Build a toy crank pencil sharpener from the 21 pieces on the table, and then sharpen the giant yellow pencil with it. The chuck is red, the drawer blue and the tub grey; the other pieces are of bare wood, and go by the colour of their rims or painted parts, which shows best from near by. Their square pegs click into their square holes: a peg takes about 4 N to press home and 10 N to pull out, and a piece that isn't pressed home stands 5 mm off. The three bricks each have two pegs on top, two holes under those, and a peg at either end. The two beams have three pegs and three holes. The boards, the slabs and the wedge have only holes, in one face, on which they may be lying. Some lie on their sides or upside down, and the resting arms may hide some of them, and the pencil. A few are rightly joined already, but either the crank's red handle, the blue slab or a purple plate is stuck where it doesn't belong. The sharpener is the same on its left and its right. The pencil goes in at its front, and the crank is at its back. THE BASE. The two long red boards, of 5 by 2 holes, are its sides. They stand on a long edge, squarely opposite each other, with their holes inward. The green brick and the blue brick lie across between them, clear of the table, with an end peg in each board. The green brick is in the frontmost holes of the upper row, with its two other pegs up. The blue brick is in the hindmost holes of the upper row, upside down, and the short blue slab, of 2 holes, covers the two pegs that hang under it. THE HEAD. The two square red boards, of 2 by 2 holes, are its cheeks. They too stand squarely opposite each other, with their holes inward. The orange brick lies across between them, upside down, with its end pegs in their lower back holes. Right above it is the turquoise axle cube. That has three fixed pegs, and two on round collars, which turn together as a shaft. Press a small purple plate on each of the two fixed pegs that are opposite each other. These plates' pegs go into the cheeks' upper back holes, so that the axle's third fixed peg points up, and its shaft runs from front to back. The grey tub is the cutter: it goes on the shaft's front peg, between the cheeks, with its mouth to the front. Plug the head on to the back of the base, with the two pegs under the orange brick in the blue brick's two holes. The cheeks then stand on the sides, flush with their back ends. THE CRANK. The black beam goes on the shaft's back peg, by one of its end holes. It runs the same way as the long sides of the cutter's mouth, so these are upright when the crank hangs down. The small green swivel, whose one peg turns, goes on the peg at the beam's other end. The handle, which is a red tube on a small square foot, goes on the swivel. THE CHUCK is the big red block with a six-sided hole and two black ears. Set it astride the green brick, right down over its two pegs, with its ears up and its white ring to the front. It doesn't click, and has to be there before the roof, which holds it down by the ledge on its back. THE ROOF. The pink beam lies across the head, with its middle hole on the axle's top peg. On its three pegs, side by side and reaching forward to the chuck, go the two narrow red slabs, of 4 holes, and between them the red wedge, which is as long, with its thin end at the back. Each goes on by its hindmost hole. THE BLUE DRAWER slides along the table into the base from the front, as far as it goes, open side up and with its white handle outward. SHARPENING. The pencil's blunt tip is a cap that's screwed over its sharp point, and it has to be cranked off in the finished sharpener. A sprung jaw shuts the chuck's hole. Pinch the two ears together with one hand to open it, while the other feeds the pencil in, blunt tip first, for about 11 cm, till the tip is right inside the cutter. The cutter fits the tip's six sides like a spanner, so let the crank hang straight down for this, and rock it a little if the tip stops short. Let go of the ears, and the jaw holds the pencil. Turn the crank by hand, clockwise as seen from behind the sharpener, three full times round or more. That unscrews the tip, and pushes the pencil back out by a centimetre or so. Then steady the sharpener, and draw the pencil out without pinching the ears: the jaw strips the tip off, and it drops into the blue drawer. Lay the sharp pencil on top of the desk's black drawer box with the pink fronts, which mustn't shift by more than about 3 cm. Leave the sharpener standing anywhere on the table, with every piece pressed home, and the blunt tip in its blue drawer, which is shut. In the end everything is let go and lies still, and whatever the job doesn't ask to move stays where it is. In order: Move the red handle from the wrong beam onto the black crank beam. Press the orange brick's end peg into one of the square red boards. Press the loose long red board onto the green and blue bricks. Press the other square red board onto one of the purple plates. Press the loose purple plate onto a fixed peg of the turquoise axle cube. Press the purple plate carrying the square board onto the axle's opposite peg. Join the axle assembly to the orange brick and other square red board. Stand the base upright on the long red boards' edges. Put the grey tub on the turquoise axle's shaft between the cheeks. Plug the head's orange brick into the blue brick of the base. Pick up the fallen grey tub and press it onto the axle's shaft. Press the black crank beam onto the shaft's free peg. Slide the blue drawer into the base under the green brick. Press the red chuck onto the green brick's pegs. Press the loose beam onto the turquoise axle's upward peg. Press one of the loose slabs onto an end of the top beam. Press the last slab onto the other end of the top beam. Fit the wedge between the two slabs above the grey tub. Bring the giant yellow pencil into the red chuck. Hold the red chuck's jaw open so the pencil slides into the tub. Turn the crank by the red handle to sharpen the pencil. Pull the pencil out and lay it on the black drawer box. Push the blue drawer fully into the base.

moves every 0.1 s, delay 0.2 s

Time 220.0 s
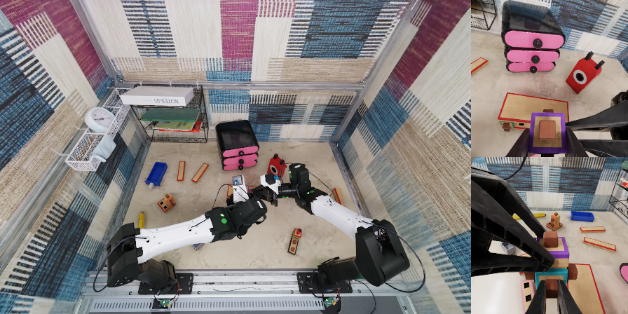C551 R520674344404527506505496600013 L511670345516544588596472497031

R499498501502499502490
R499498501
R499499501
R500499501 L500502502
L500502502
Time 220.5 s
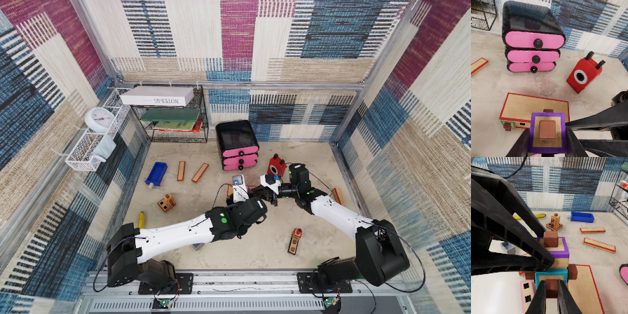C551 R519674344404527506505496600013 L510670344515544588596473497031

L500502501
R499484496506497504490 L501502501
R497469491511493508490 L501502501
R496454486515490511490 L502524494494503505490
R495440481519487514490 L503546487488507510490
R494427476523484516490 L504568481481511515490
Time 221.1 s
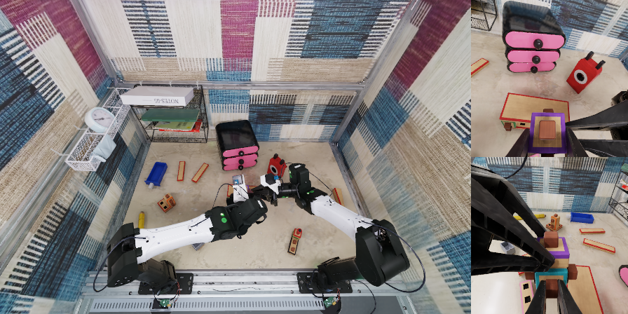C551 R519673344404527506505495600013 L510670344515544588596474497031

R493415472526481519490 L503588476476513520490
R493416472527481519490 L503586476476513519490
R493415472528481520490 L502581476477513517490
R493415472528481520490 L502579476477513517490
R493415472528481520490 L502578476477513517490
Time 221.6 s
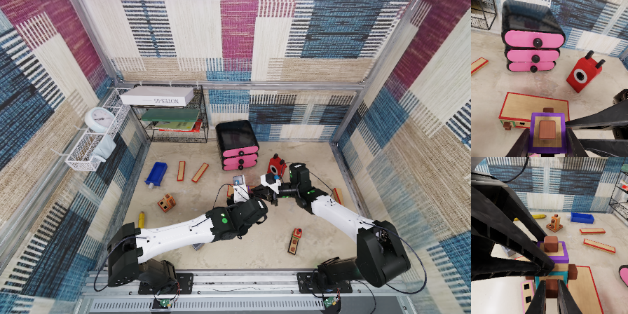C551 R519673344404527506505495600013 L511670344515545588596474497031

R495437480521486515490 L500556482483509512490
R496459488514491510490 L499534489490506507490
R498480496507496505490 L497513496496502503490
R499501503501501501490 L497495502501499500490
R499500502 L496497502
R499499502 L498498501
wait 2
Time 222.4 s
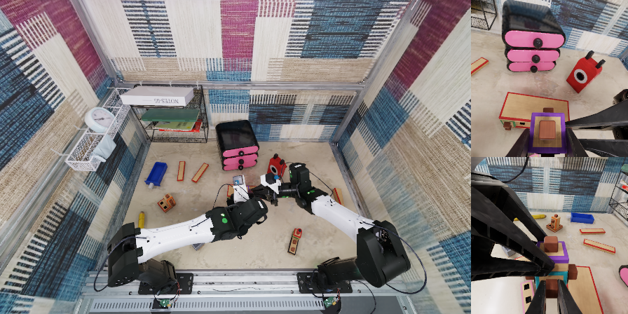C551 R519673344404527506505495600013 L511670344515545588596474497031

hold
hold
hold
hold
hold
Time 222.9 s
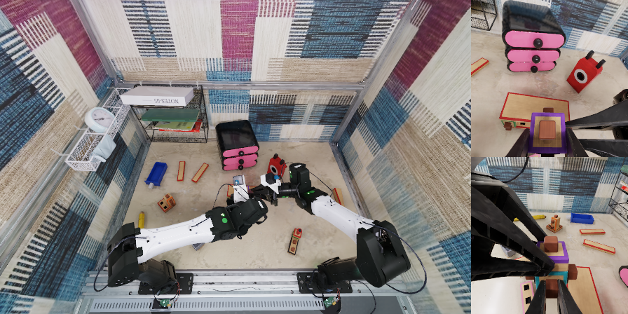C551 R519672344404526506505495600013 L511670344515545588597474497031

hold
hold
L500499499500500499523
L500499499500500499523
L500499499500500499521
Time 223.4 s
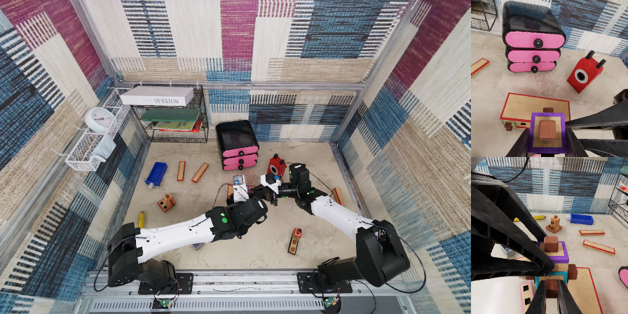C551 R519672344404526506505495600013 L510670344515545588597475496031

R501502500
R501502500
R501502500
R501502500
R501502500
R500502499 L499496494
R500502499 L498493488
R500502499 L497490484
R501502500 L496489481
R501502500 L493487483
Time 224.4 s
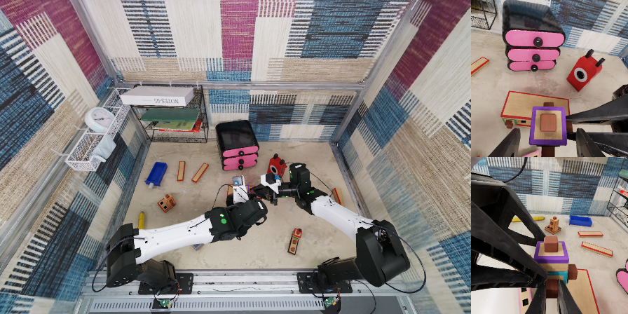C551 R519672345403525507505493600013 L510670342516546588596474496052

R501502500 L492486484502497500500
R505502509496506495490 L490487484502498504500
R510501518495512491490 L489489483502499508500
R522500530492522485490 L486501490500507524500
R533498538491530481490 L482513497498514539500
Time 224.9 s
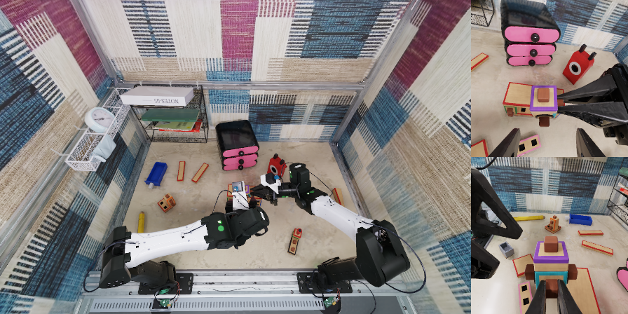C551 R519673345404527508507495600013 L510667335519547586596474493052

R537498533492529481490 L478524503496523552533
R535498524492526482490 L479531504493529559533
R528500514493519486490 L480535504490536562517
R523500508494515489490 L480540501488540564500
R517498504496510493490 L480543499485544563500
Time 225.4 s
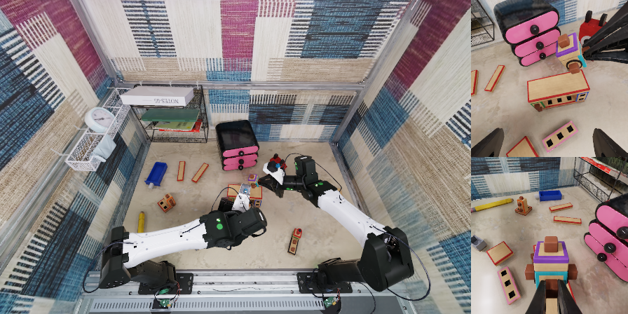C551 R529672356417546531534498594013 L505670334513556582595518473084

R511495502498507496490 L479546497483547563500
R507492501500504499490 L477548495480550560500
R505490501501503500490 L475548492478552558500
R504494500500502500490 L474547489476555554500
R504500500498502500490 L474545486474557551500
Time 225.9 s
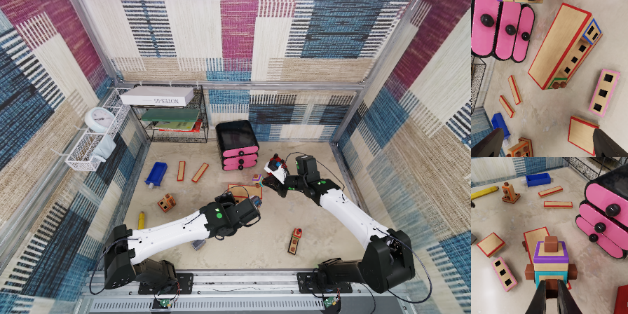C551 R533674357424554535542500591013 L498682336505574567539561431085

R504499500 L473545483472560547500
R503499500 L472546481469562544500
R503499500 L472546478467562538500
R503499500 L472544475466562533500
R503499500 L477541478471551524500
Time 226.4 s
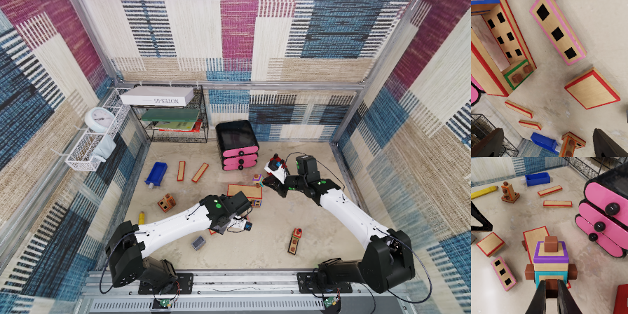C551 R533674358424554535543501591013 L490696333495589545456538419085

R503499500 L482538481476540517500
R503499500 L488536486482526511500
R502499499 L492533491487517507500
R501498499 L495525494492510504500
R501498499 L497517495494506503500
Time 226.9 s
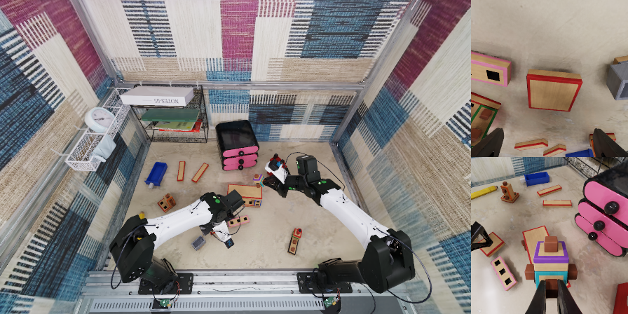C551 R534675358424555535543501590013 L483709328488596524416503446085

R501498499 L497511495495503502500
R500497500 L497510495495502502500
R500497500 L497506496497501502500
R500497500 L498501499499501502500
R500497500 L497502498
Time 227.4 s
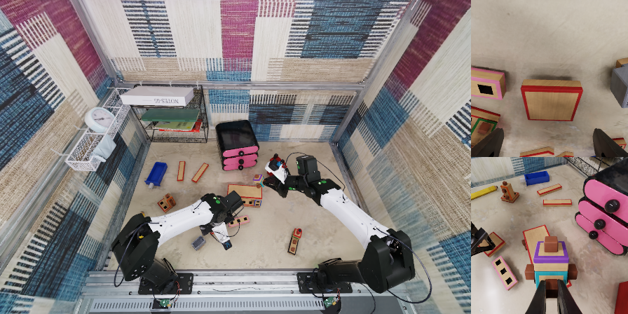C551 R534675358424555535544502590013 L483712328490597523413502451085

R500497500 L497502498
R501497500 L497502498
R500497500 L497502498
R500497500 L497502498
R500497500 L498502498
R500497500 L498502498
R500497500 L499502499
R500497500 L499502499
R500497500 L499502499
R500497500 L499502499
L499502499
L499502499
L499502499
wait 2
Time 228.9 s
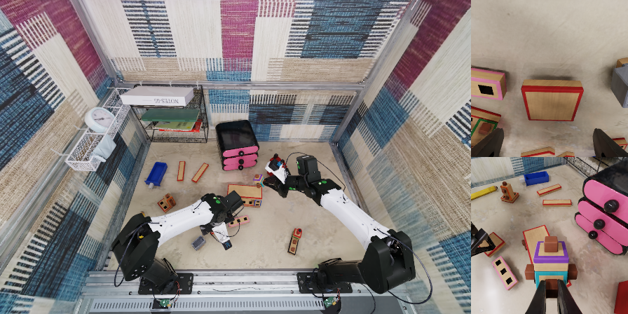C551 R534675357424555536544502590013 L483712328490597523413502451085

hold
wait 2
L496505505501501501500
L492511510502502501500
L492518511502502501500
L492524510
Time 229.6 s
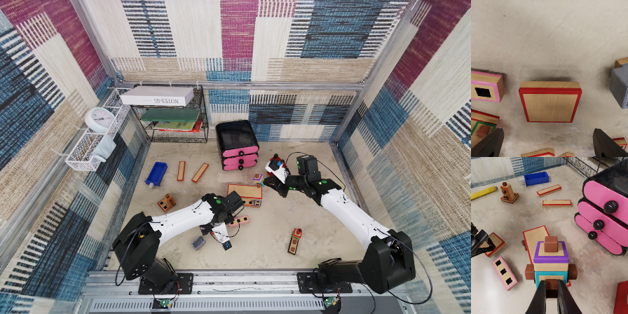C551 R534674358424555536544502590013 L483712328489597522412500452085

L496523508
L498521508
L499516508503500499500
L499513507
L499509505
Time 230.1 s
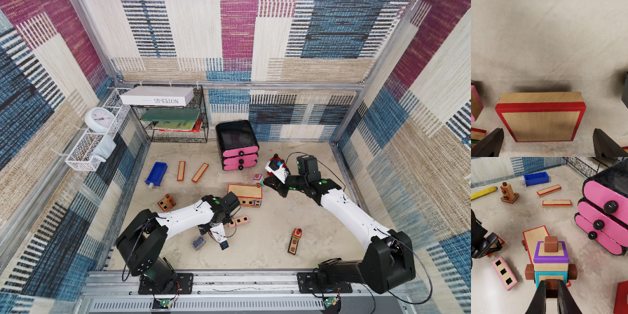C551 R534674358424555536544502590013 L480720330487597522411499454085

L498506504
L497504502
L497504501
L496504501
L496504500
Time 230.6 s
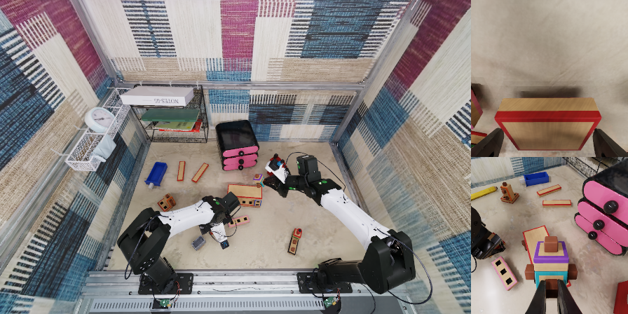C551 R534674358424555536544502590013 L481721332488597523411501454085

L496504500
L496504500
L496504500
L496504500
L497503500
L499501501
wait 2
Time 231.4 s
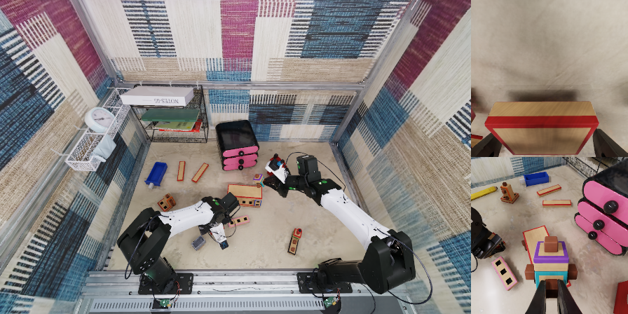C551 R534674358424555536544502590013 L480722332488596523412500453085

L500500501500500500460
L500500500500500500460
L500500500500500500460
L500500500500500500460
L500500500500500500460
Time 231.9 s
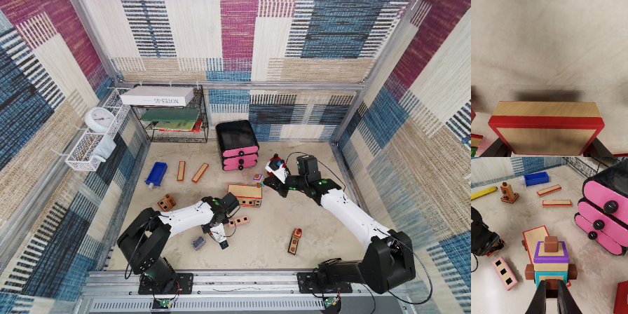C551 R534674358424555536544502590013 L480722332488596524412500453063

L500500500500500500460
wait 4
L500490500
L500481500
L506466504501496495490
L511454507502491489490
L522441512502481476490
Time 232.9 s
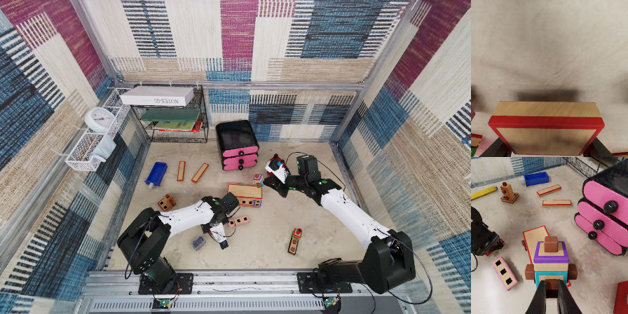C551 R534674358424555536544502590013 L480722332487596523412500453063

L529436514500473466490
L537443516497466455490
L543452517495463448490
R493506505500508500490 L546457519492464443490
R486511510499516500490 L551454525492465439490
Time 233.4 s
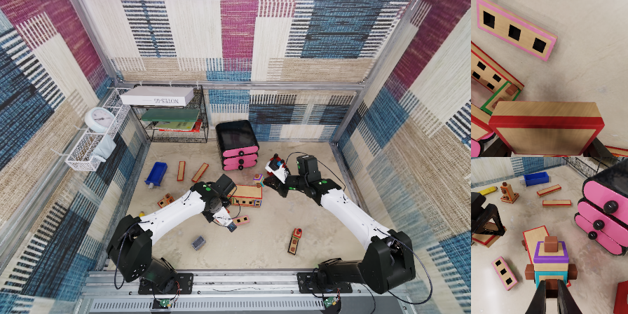C551 R534674358424555536544502590013 L487702340510596525431525432063

R478513514499528505490 L549448527491470437490
R475514517498537510490 L546443526490474435490
R479504517499545520490 L539433523490480435490
R484490519501550529490 L534425520490486434490
R492476513502551540490 L525419513490494436490
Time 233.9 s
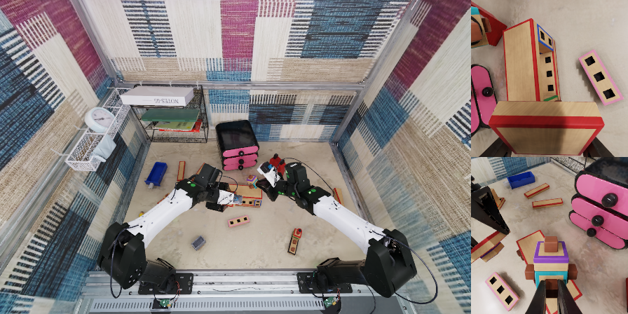C551 R526679358433555549562505578013 L497691349555578528491539408063

R498466507503551549490 L517418505491500437490
R508461497502548558490 L509431495492507445490
R516459490501546564490 L504444486495513452490
R526462483499542567490 L503464479498516463490
R533465479498538569490 L502481475501517470490
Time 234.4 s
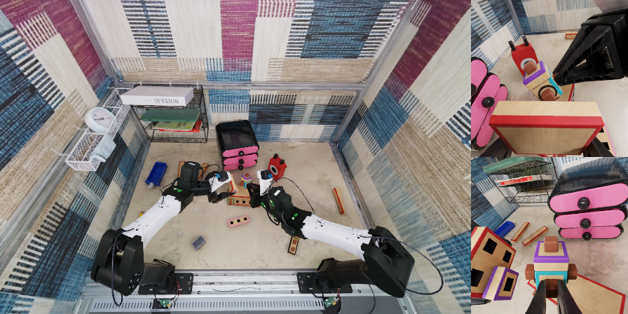C551 R519677354449531580584537540013 L499677355589535530527512405063

R537473478498532564490 L516484479504515479490
R538481479498528558490 L528482486505512485490
R533488483498522548490 L531472493508509490490
R527495485497518540490 L530470495509507492490
R515504489497513527490 L517474501508503494490
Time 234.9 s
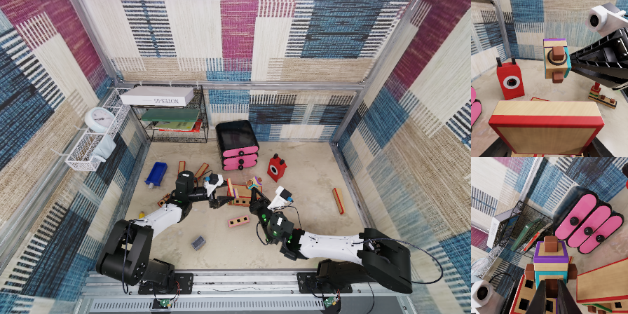C551 R524669343470501595547587514013 L502678350598512518518496402063

R504512492497509516490 L510476504508501495490
R498515495498506508490 L505478504507500496490
R495513496498504504490 L505480503507500496490
R497507498499503502490 L505480503507501496490
R498504498 L505480502507501496490
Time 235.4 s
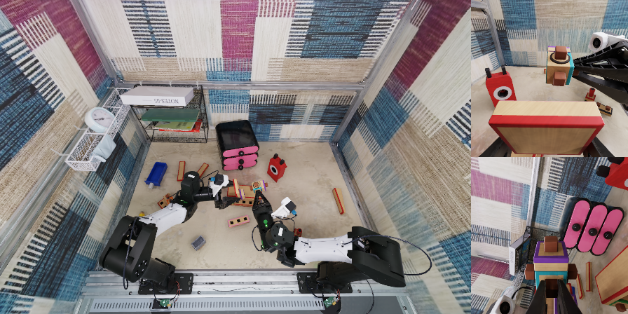C551 R526669339483495598522597509013 L507676348599509515515497401063

R499506499 L505481501507501497490
R499508499 L505481501506501497490
R499509499 L505481501506501497490
R498508498 L504481501506502497490
R498508498 L504481501506502497490
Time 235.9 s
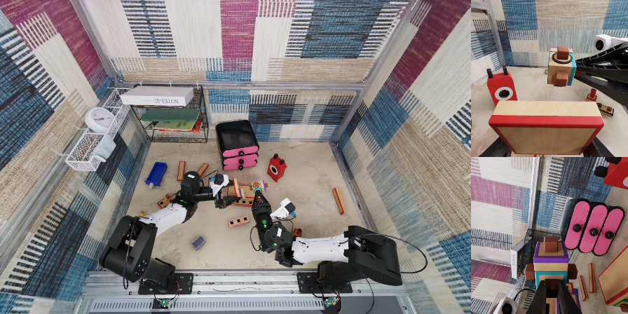C551 R526668339485494599519598508013 L507675349598509515516497401063

R498508498 L504482501506502497490
R498508498 L504483500506502497490
R498508498 L504483500506502497490
R498507499 L504483500506502497490
R500506500 L504483500506502497490
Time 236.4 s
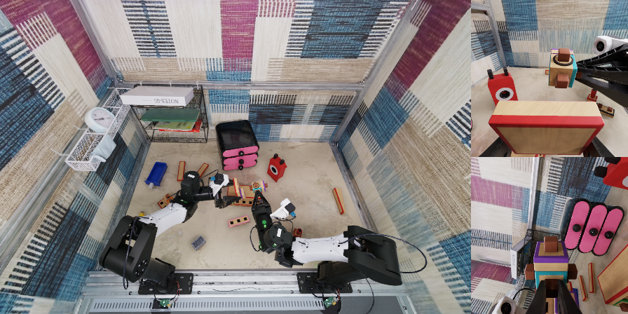C551 R526668339485495599519598508013 L507675349598509515516497401063

R500504500 L504483500506502497490
R501503500 L504483500506502497490
R501503500 L504484500506502497490
R501503500 L503487499504502498490
R501503500 L502492498502501498490
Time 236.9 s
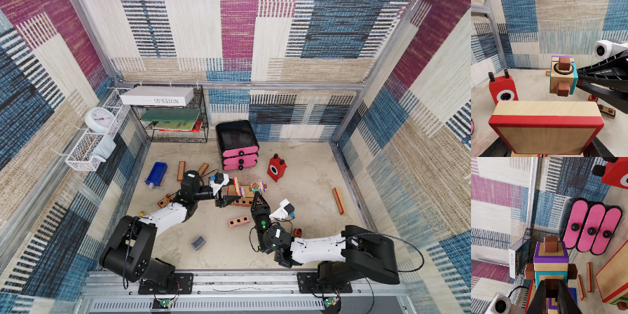C551 R525669339485495599520598508013 L508673349599507515515499401063

R501503500 L501495497
R501503500 L501496497
R501503500 L501497497
R501503500 L501498497
R501503500 L501498497
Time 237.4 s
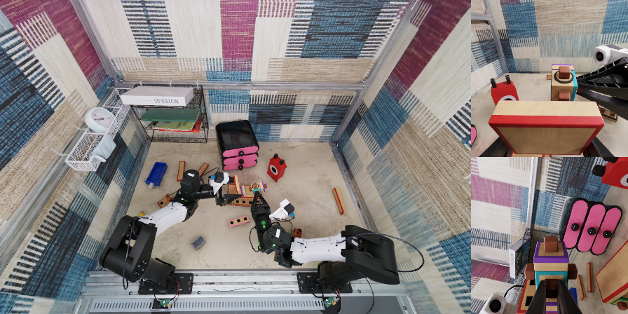C551 R525669339485495599520598508013 L508671350599505515515501401063

R501503500 L500498497
R500502500 L500499498
L500499498
L500499498
L500499498
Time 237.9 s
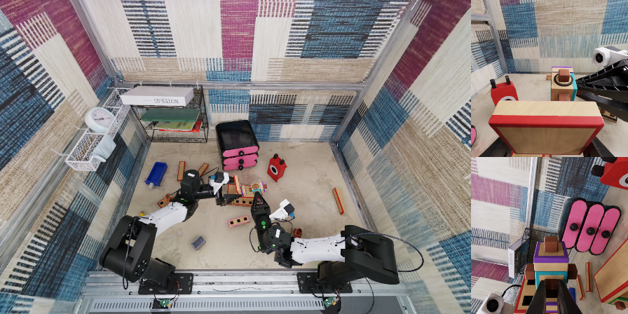C551 R525670339485495599520598508013 L508671350599505515515502401063

L500499498
L500499498
L500499498
L500500498
L500500498
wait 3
R496500500500499501490
R493499500500497501490
R493499500
R494497500500497501490
R494497500
R495497500
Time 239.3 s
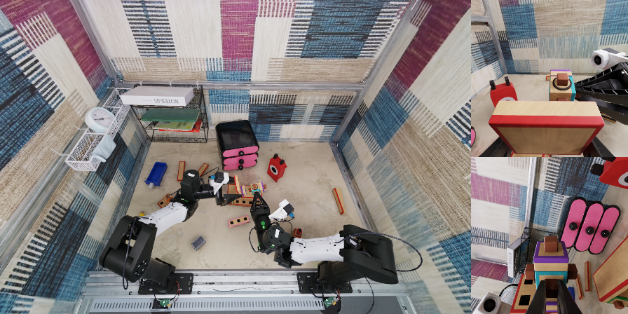C551 R525671339485496599521598507013 L509670349599505515514502401063

R495497500
R495497500
R495497500
R495496500
R495496500
R495497500
R495496500
R495496500
R495496500
R494496499
R492496499
R493496499
R494497499
R495498499
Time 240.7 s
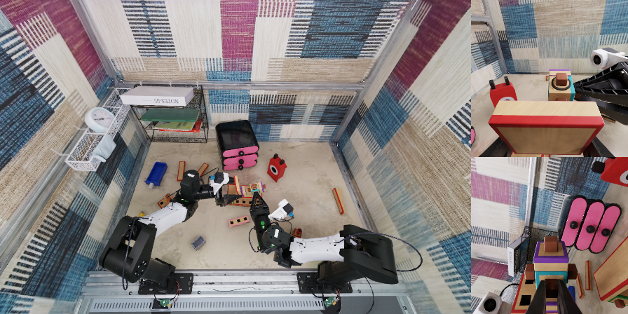C551 R524670339484496599520598508013 L508671349599505514514502401063

R496499499
R496498499
R496498499
R496498499
R496498499
R496498499
R496498499
R497498499
R497498499
R497499499
R497499499
R497498500
R497499500
R497499500
R497499500
R497498500
R498498500
R498499500
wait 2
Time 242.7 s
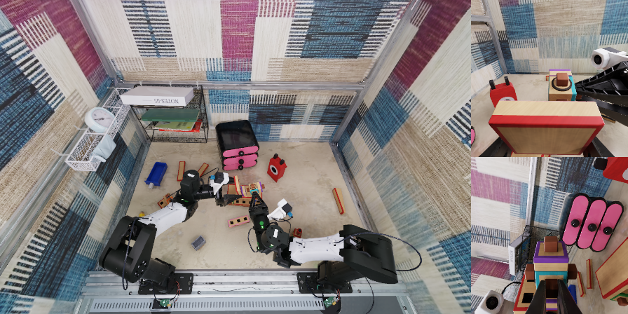C551 R523670339483496598520598508013 L508671349599505514514502401063

hold
R498500499
R497501499
R495501498
R493501498
R493500499
R492499498
R494499498
R496498497
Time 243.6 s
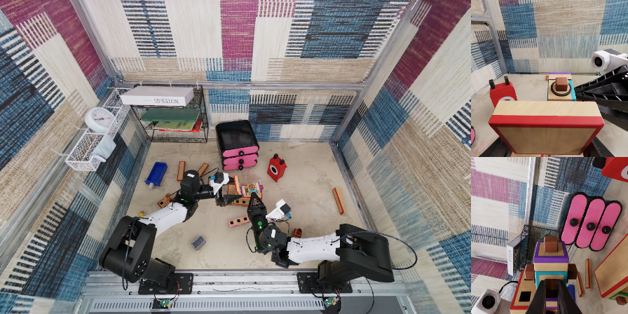C551 R522671339484496599521598507013 L508671349599505514514501401063

R496498497
R496498497
R496498497
R496498497
R496498497
R496498497
R496498497
R496498497
R496498498
R496499498
R497499498
R497499498
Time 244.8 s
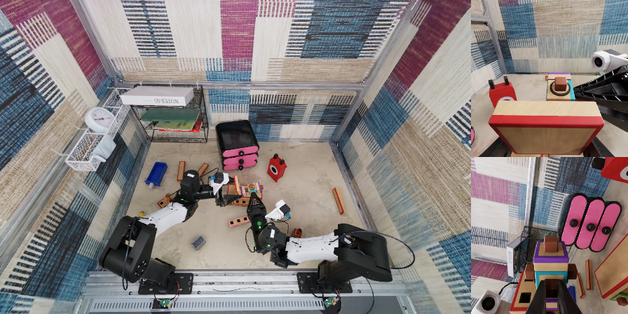C551 R522671339485496599520598507013 L508671349599505514514501401063

R497499499
R497500499
R497499499
R497500499
R497500499
R497500499
R497500499
R497499497
R498499496
R498499496
R498499495
R497499496
R498500496
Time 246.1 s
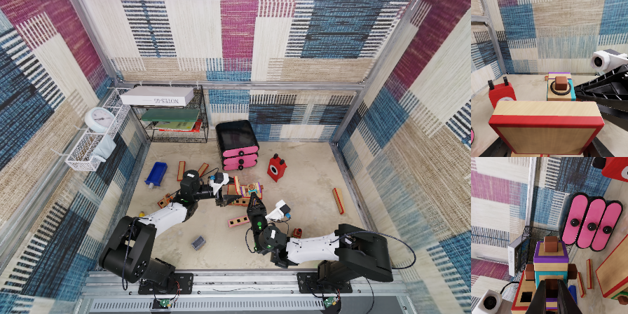C551 R522670338485496599520598507013 L508670349599505514514502401063

R502500499 L499502502
R501500498 L499501502
R501500497 L499501502
R501499497 L499501503
R500500498 L499502503
L499502503
R498500499 L499502504
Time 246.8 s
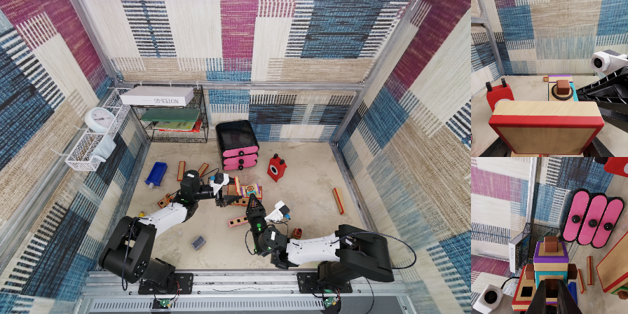C551 R520670337483496598520598508013 L509670348599504512512502401063

R498501499 L499502504
R499501500 L499502504
R499501502 L499502504
L499502504
L499502504
L499502504
L499502504
L499501504
L499501503
L499501503
L499501503
L499500502
hold
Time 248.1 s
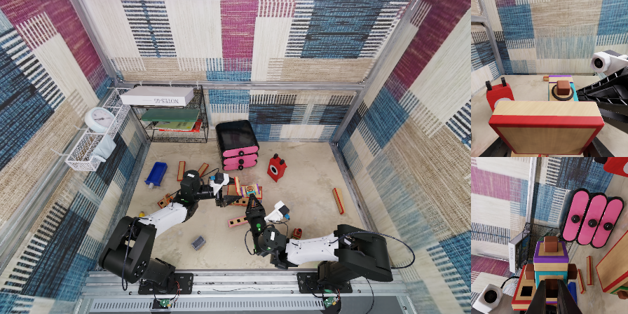C551 R520671337483496598520598508013 L509670348599505513512501401063

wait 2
R490500494501495499490
R479502489501489498490
R469503484502484497490 L503496499502501500490
R460504478502478496490 L507492497503502499490
R452505473502473495490 L509488496504502498490
R442505468503468494490 L512483495505503497490
R443505468503468494490 L512483495506503497490
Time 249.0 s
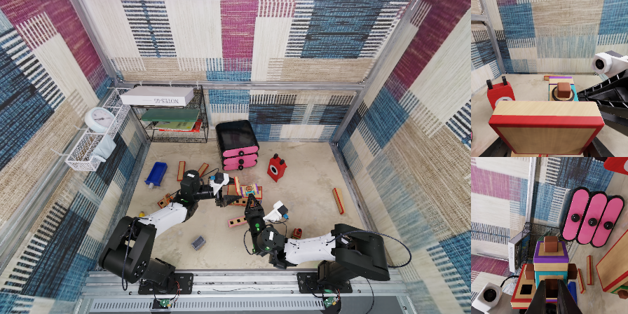C551 R519671337483496598520598508013 L509671348599505513513501401063

R443505469503468494490 L512483495506503497490
R444504468503468494490 L512483495506503497490
R444505468503468494490 L512483495506503497490
R459503476502477495490 L509487496504503498490
R475501485501485497490 L505491498503502498490
R490499493500493499490 L502495499502501499490
R505497500500501500490 L499499500501500499490
R504497499
R503497499
R502497499
R502497499
R502497499
R502497499
R502498499
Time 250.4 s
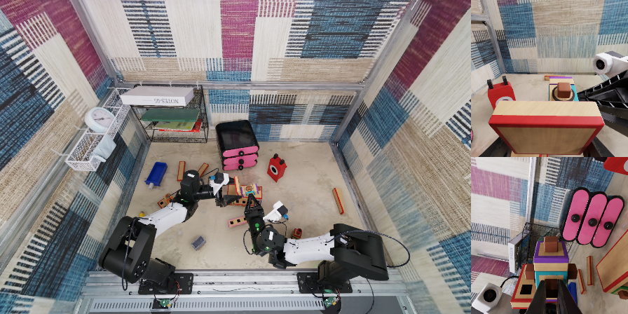C551 R519671337483495598520598508013 L508671348599505513513501401063

R502498499
R502499499
R502499499
R502499499
R502499499
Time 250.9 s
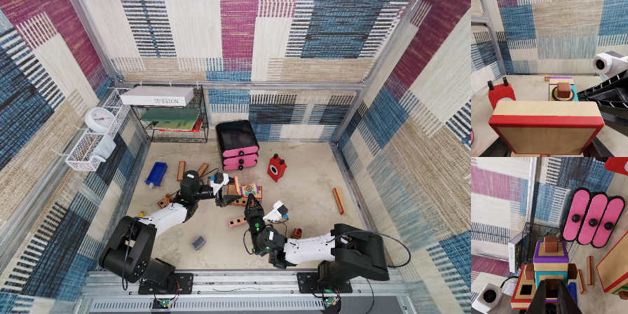C551 R519671337483495598520598508013 L508670348599504514514502401063

R502499499
R502499499 L500500499499501501523
R502499499 L500500499499501501523
R502500499 L500501499499501501520
R508500503499504501490 L501500498
R512501505499507501490 L501500497
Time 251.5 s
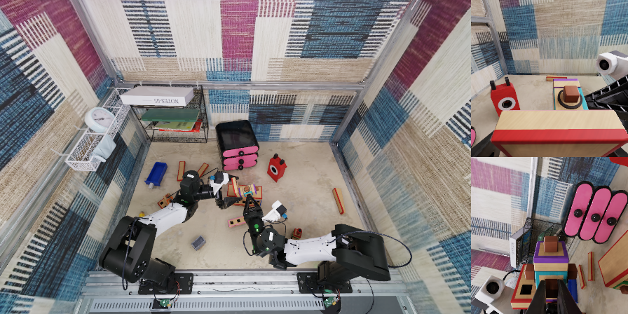C551 R517670336478495597520597510013 L508670349599504515515502401084

R514501505499507501490 L501500496
R514501505499507501490 L501500496499503500500
R513501505499507501490 L501500496499503500500
R513501505499507501490 L494500495499503500500
R513501505499508501490 L488500493499503501500
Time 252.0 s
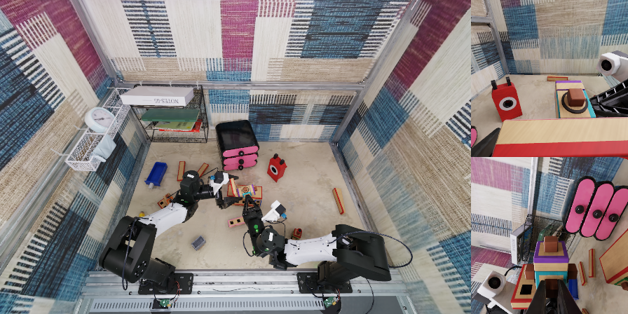C551 R516670336476495597520597510013 L508670349599504516516502401084

R513501505499508501490 L482500492499503501500
R515502506499508501490 L477500492
R515502506499509501490 L474501491
R517503506499509501490 L474502492
R529493503496514506490 L472502492497501501500
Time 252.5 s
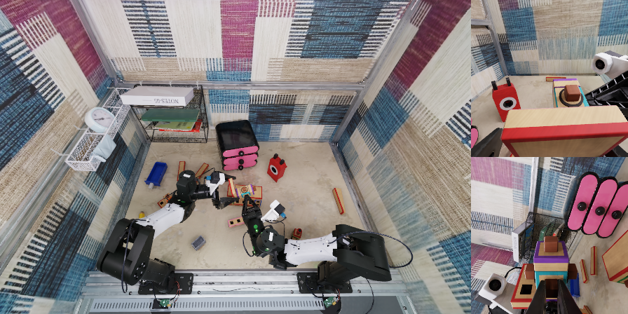C551 R515670336474495596519598511013 L505669348599503514514503401084

R541484500493518512490 L470502492497501501500
R546476511493520503490 L465495494503499502500
R543474525494521491490 L467489488508502503500
R535484542494518471490 L482474488516500507500
R531496552492514456490 L495461492522498510500
